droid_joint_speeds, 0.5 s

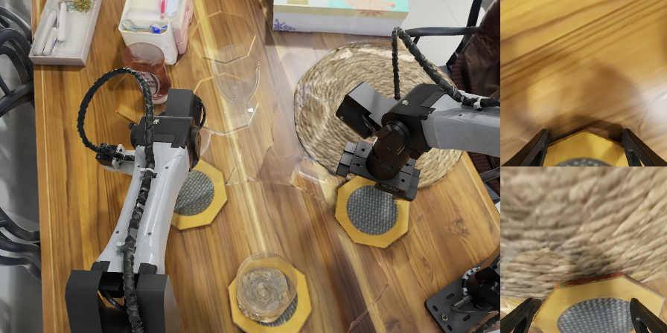R joints 12 94 54 -52 0 65, 251 -257 20, -4 -1 -100, -80 -60 4, 93. L joints -33 146 127 -67 -24 -81, 458 91 14, 28 31 -91, 75 -67 0, 72. Camera 138 71 714, 34 -20 -92, -51 -86 0

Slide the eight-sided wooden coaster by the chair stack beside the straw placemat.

[-0.07, -0.02, 0.06, -0.08, 0.01, -0.16, 0.00, -0.09, 0.01, 0.03, -0.08, 0.02, -0.12, 0.24]
